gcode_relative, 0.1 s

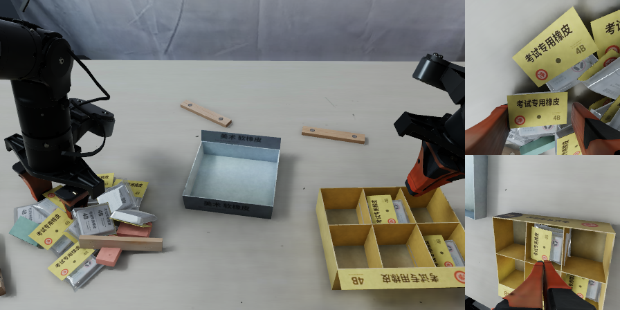R 322 -230 99, -2 40 -92, 3 -92 -40, 0. L 349 245 20, -15 13 -98, -50 -86 -4, 60. Camera -11 -12 476, 71 2 -71, 2 -100 -1

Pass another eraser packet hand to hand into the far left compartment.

T2 G91 G1 X0.0 Y0.0 Z0.0 A0.0 B0.0 C0.0 S56.0
